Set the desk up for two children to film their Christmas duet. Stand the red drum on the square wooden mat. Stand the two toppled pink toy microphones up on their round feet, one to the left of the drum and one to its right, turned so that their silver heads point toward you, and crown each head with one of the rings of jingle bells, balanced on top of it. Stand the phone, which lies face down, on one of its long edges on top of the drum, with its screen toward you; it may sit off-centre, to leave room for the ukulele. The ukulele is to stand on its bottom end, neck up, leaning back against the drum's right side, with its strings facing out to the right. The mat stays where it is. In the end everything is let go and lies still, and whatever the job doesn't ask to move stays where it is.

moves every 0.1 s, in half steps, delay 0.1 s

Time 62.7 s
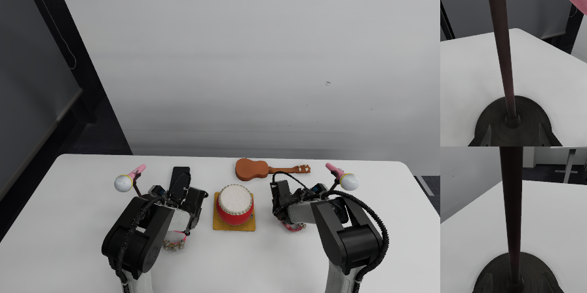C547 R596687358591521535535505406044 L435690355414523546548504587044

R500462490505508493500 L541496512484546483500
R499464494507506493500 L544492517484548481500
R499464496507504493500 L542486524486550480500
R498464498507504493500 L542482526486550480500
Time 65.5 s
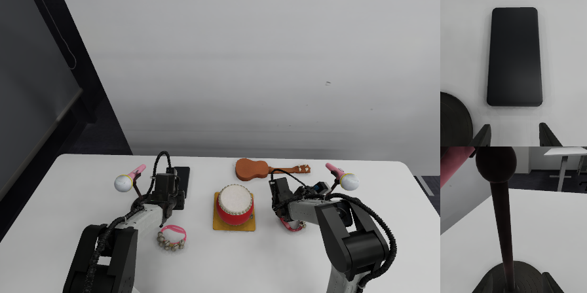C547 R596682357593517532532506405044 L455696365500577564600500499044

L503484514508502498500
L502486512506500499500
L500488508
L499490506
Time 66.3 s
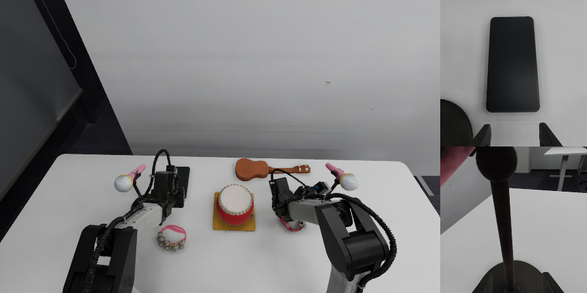C547 R596682357593518532532506405044 L455694367502575566600500498044

hold
hold
L500498500502500500540
L500498500502500500540
L500498500502500500531
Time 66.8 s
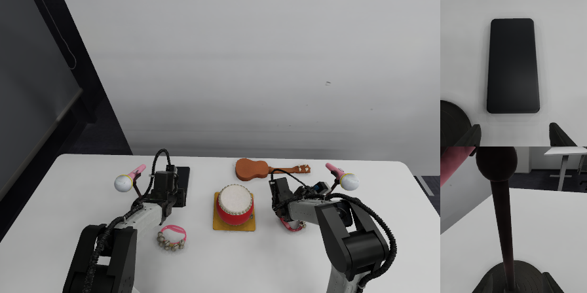C547 R596682357593518532532506405044 L455694367502575566600500498073

L500500498500500500510
L499502496500500500505
L499502496
L501502496
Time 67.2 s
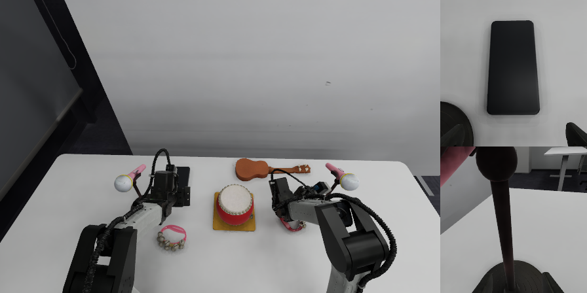C547 R596682357593518532532506405044 L455693367502574567600500498093

L501502496
L499514506
L499524516
L499542533
L498558541
L498556539
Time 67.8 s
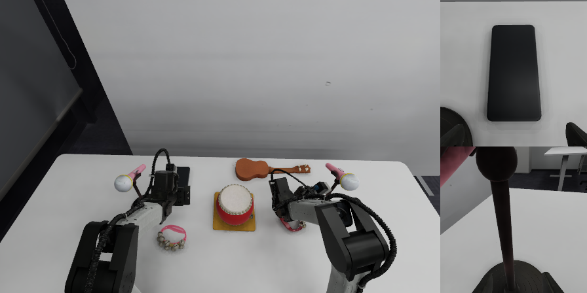C547 R596682357593518532532506405044 L455695370501574567600499499093

L500540541
L502528538
L503528536
L504532528
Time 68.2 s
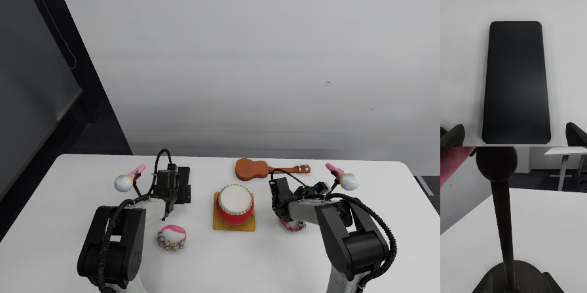C547 R596682357593518532532506405044 L454701374501574567600499499093

L502530520
L502528518
L502528518
L502530520
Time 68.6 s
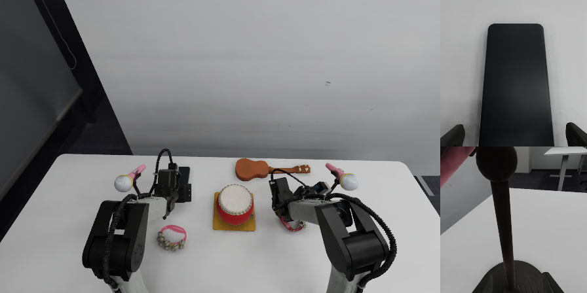C547 R596682357593518532532506405044 L455703377501574568600499499093

L504532520
L503530516
L502526512
L502522508
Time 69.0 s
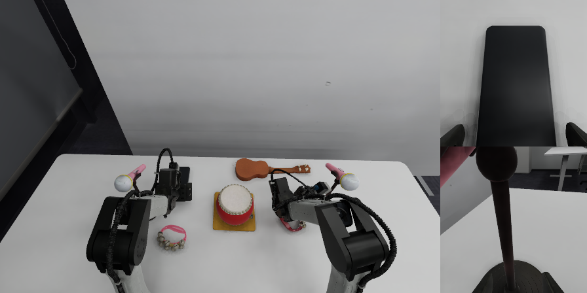C547 R596682357593518532532506405044 L455704379501573568600499499093

L503520505
L503522504
L503522504
L502520502
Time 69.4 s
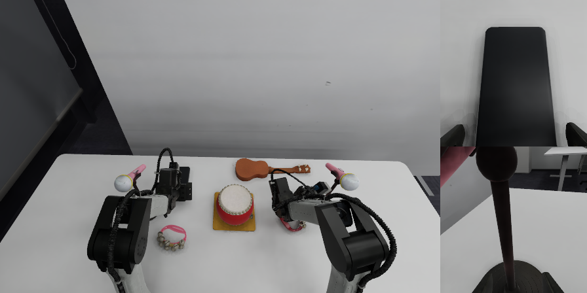C547 R596682357593518532532506405044 L455705379501574568600499499093

L502512502
hold
hold
hold
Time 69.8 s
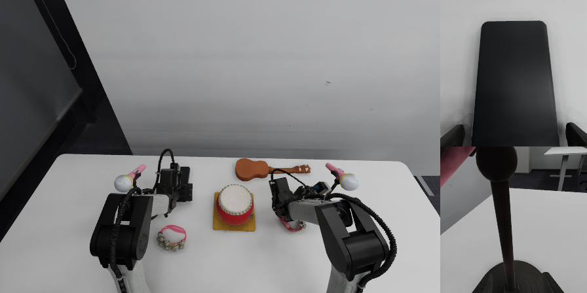C547 R596682357593518532532506405044 L455707380502574567600500498093

hold
hold
L500502498498498500460
L500500498498498500460
L500500498500498500460
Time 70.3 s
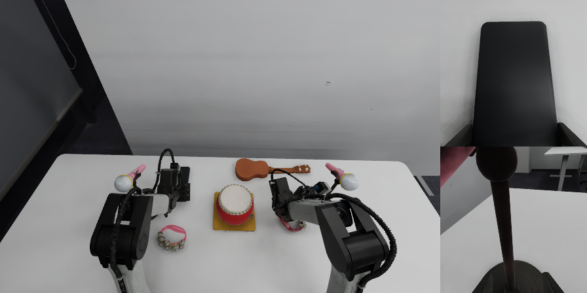C547 R596682357593518532532506405044 L455707380502574567600500498075

L500500498500498500460
L500500498500498500460
L500500498500498500460
R484498499496488499500 L502480498
R465494499491474498500 L503458495498500498490
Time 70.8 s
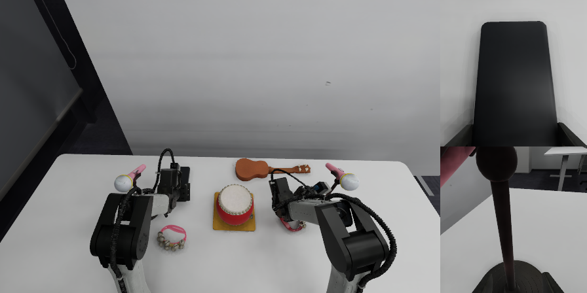C547 R596682357593518533532506405044 L455707380502574567600500498075

R451488500489464498500 L511432485498508498490
R443482512489458498500 L518406476495516497490
R449480519491462498500 L519398474499518496490
R451482518491462496500 L533392471503528493490
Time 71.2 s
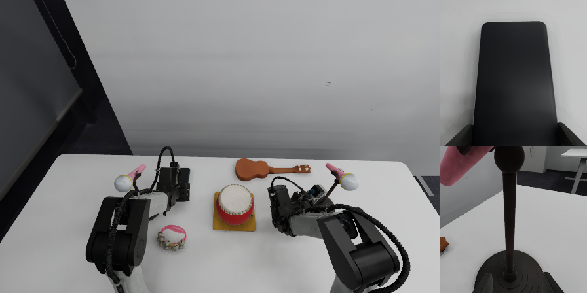C547 R590681354587519546546500411044 L456703377503578563600499496075

R446484515489458496500 L541398461501538494490
R452486514491462496500 L539418459499536494490
R448482515493460495500 L542418455499540494490
R446482515493458493500 L547416450498544492490
